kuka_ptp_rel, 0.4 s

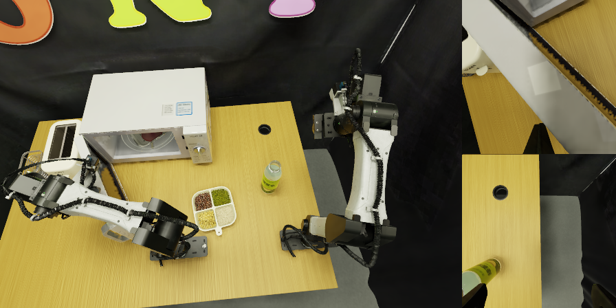R joints -14 76 97 -84 -6 -11, 271 -279 316, 48 -2 -88, -2 -100 1, 94. L joints 70 75 75 -69 21 86, 153 472 231, 46 20 -86, -26 -90 -35, 0. Camera -136 39 954, 47 -2 -88, -7 -100 -2

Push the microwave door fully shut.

L: PTP_REL {A1 -1.72, A2 -12.14, A3 -10.43, A4 2.50, A5 5.65, A6 -4.12}
